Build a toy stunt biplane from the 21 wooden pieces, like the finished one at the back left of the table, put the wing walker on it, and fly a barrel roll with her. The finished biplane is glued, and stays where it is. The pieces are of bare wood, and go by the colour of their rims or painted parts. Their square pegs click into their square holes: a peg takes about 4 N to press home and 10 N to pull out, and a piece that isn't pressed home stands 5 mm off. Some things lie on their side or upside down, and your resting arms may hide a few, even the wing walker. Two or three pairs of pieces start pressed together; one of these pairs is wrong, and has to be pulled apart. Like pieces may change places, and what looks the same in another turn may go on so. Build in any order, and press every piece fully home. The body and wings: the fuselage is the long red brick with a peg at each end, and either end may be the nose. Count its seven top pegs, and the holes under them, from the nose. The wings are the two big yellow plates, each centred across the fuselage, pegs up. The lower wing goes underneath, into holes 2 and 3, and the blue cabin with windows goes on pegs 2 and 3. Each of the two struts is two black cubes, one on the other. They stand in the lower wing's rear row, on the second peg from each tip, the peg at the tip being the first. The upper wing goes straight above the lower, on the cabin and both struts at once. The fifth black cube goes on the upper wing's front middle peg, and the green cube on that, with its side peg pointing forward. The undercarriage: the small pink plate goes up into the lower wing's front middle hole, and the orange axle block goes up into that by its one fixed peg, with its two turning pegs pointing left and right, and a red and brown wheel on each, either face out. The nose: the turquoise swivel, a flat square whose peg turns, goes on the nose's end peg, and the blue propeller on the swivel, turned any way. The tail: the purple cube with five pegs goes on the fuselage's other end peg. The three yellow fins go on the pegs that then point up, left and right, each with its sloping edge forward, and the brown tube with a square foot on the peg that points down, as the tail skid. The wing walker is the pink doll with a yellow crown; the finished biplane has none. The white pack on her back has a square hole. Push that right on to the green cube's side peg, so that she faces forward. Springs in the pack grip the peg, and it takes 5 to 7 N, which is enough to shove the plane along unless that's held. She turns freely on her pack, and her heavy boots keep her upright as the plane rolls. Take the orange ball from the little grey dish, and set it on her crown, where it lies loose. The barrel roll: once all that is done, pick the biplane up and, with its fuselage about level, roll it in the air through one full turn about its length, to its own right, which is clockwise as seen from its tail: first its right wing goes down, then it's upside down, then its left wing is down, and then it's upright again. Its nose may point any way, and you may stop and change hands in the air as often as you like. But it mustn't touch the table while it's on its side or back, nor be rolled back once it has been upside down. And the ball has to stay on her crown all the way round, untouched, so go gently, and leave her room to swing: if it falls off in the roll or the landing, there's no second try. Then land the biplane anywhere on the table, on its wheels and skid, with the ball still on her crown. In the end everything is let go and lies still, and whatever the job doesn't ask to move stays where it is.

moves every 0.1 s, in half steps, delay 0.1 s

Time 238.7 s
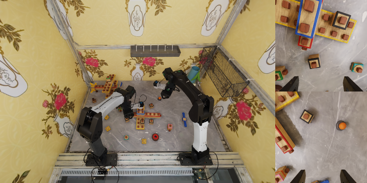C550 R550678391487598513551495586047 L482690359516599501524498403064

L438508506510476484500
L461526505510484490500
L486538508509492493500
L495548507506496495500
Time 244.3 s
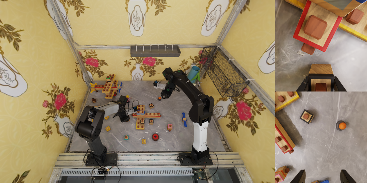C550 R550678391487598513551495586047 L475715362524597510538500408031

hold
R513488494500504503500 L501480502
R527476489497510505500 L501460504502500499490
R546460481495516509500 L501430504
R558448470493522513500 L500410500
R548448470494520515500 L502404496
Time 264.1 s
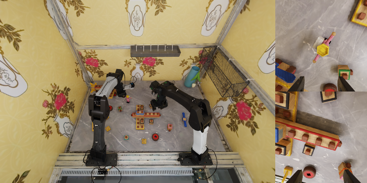C550 R533689366492600498597509524056 L468689405516597518530513406047

R470548462500540490500 L492480506508500504500
R473544463501538489500 L494480505508500504500
R479540471503536490500 L494480505507500502500
R485536474503532490500 L492480503505500503500
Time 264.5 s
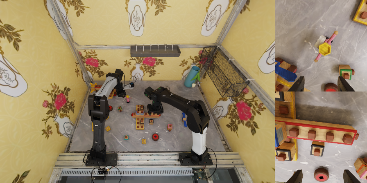C550 R527696358496600497600504506056 L467688406515597519531514406047

R489534476503528490500 L494482502
R494530482504522492500 L495486504
R500530490502516493500 L497488502
R503528498503510495500 L500490503
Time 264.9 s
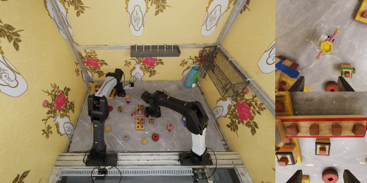C550 R524699355498600498600502496056 L466687406514597521531516406047

R506528501503508495500 L501494502
R506530498503504495500
R506530498503504495500
R503530498503502495500
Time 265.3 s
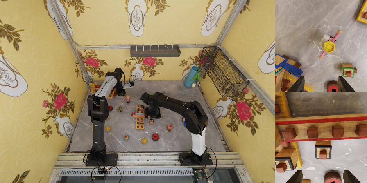C550 R524702355498600498600502492056 L466686407514596522531517406047

R504524499
R504518499
R506512498
R508510497
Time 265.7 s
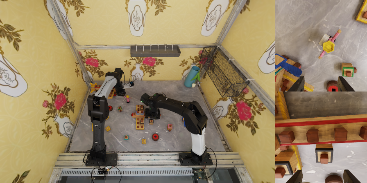C550 R523704355498600499600502492056 L466686407514597522531517406047

R509510495501500494500
R509510495501500494500
R508510497
R504506499
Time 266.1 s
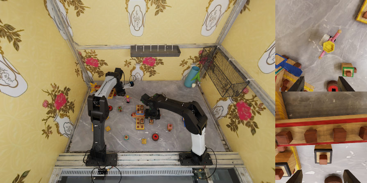C550 R524705355499600499600501492056 L466686407514596522531517406047

hold
hold
hold
hold
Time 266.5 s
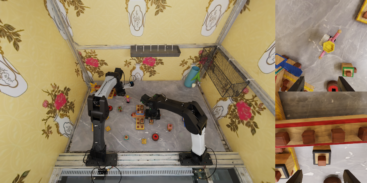C550 R524705355500600500600500492056 L466686407514596522531517406047

R500514497
R499528496497498500500
R500540497
R497542500
R496530501
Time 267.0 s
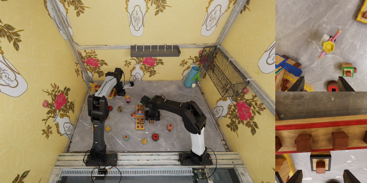C550 R525710354501600499600499492056 L466686407514596522531517406047

R494524505
R492520506
R494522505
R494518502
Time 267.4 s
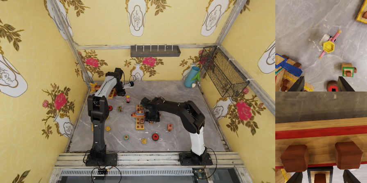C550 R525714354501600499600499492056 L466686407514596522531517406047

R494516502
R495514504
R494506505
R492498506502498503500
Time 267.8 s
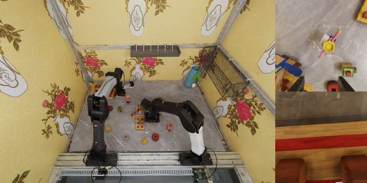C550 R525717354501600499600499492056 L466686407514596522531517406047

R494494505502500503494
R494492505502500503494
R494492502501498502460
R496492501501498502460
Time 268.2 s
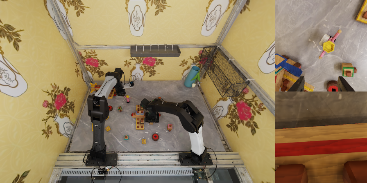C550 R524718355500600499600500492042 L466686407514596522531517406047

R496492501501498502467
R497492502501500502470
R497492502501500502470
R497492502501500502470
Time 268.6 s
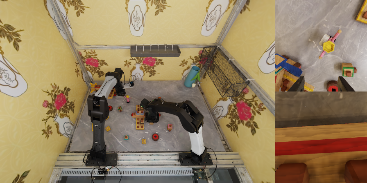C550 R524718355500600499600500492030 L466686407514596522531517406047

R497492502
R497492502
R497494502
R497494502
R497494502
R497494502
R498496501
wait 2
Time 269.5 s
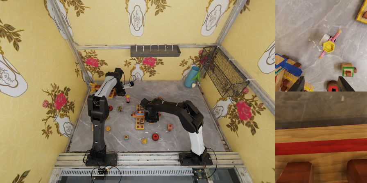C550 R524717355500600500600500492030 L466686407514596522531517406047

hold
R498482501
R497466502
R497444502
R500430500
R492412496
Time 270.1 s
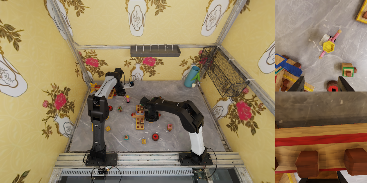C550 R523711356499600500600501492030 L466686407514596522531517406047

R482402494
R457422488499496498490
R445448479498494497490
R449480474492494493490
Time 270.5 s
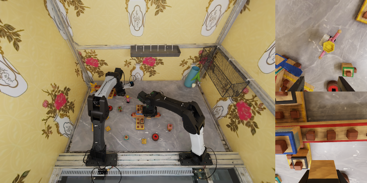C550 R514694357495600505600506495030 L466686407514596522531517406047

R457514475490496490490
R468530479489500489490
R476532483491500489490
R474526487494500492490
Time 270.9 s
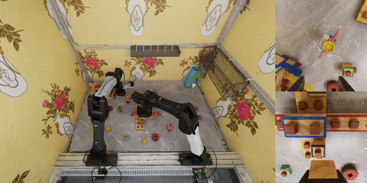C550 R507693354496600503600504498030 L466686407514596522531517406047

R484522492495502494490
R495528497496502495490
R504536499495504494490
R506542501495502494490
